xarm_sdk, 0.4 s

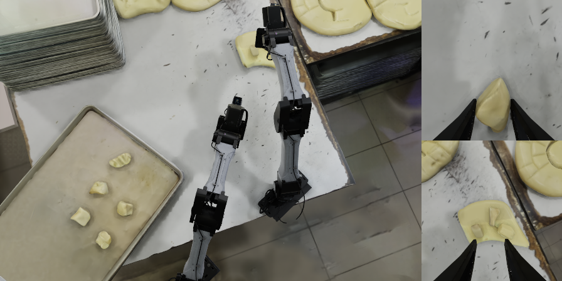R 432 -558 144, 29 -34 -90, -76 -65 0, 48. L 314 -274 17, 26 -40 -88, -84 -54 0, 55. Camera 96 46 1459, 15 -15 -98, -68 -73 0
right.set_servo_cartesian([431.7, -557.9, 143.8, -180.0, -26.3, -49.3])
right.set_gripper_position(433)
left.set_servo_cartesian([314.2, -274.0, 17.4, -179.9, -28.5, -57.3])
left.set_gripper_position(493)

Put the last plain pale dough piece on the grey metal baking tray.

right.set_servo_cartesian([431.6, -557.7, 143.8, -179.9, -26.2, -49.3])
right.set_gripper_position(440)
left.set_servo_cartesian([314.3, -273.3, 18.1, -179.9, -28.5, -57.3])
left.set_gripper_position(474)
